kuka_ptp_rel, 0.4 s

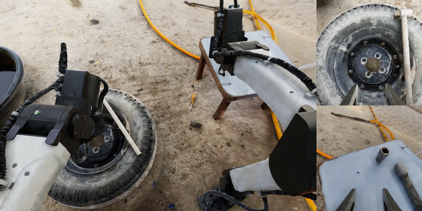R joints -19 84 67 -20 31 7, 368 -447 246, 49 -70 -51, -73 -66 20, 40. L joints -34 89 83 -61 -21 -35, 326 78 210, 49 9 -87, 9 -99 -5, 40. Camera 40 1 668, 47 -25 -85, -48 -88 -1

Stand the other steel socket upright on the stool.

R: PTP_REL {A1 7.28, A2 0.09, A3 12.08, A4 -27.61, A5 -5.31, A6 -8.38}
R: GRIP(40.4)
L: PTP_REL {A1 8.39, A2 -5.64, A3 -0.71, A4 -2.55, A5 2.37, A6 4.73}
L: GRIP(40.7)
